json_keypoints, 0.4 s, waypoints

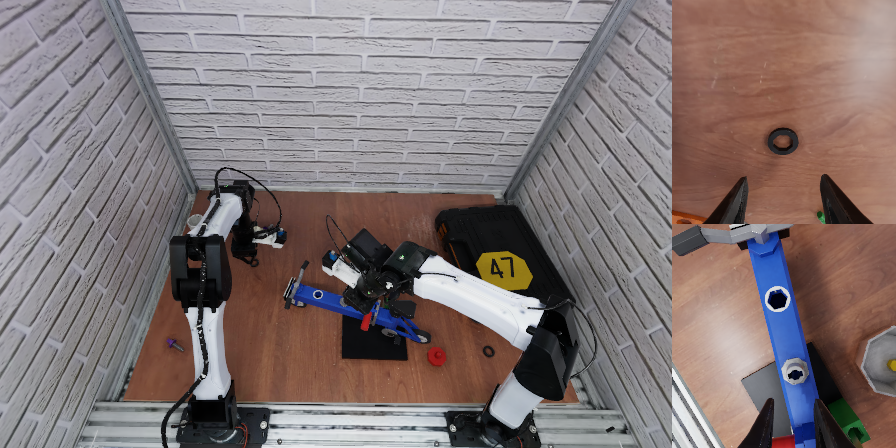R 247 19 164, 19 34 -92, 85 -53 -2, 28. L 438 315 55, -1 0 -100, -100 -9 1, 50. Camera -115 66 891, 63 -1 -78, 1 -100 2
{"right": {"points": [224.7, -22.4, 274.1, 226.9, 31.2, 164.1, 267.6, 6.0, 163.0]}, "left": {"points": [438.9, 314.4, 175.0, 403.3, 311.9, 55.1, 473.1, 318.0, 54.8]}}

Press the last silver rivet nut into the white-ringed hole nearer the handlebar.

{"right": {"points": [237.6, -66.5, 340.0, 262.6, -15.2, 231.7, 290.3, -54.7, 230.2]}, "left": {"points": [439.0, 314.3, 174.8, 403.4, 312.0, 55.0, 473.1, 318.0, 54.6]}}
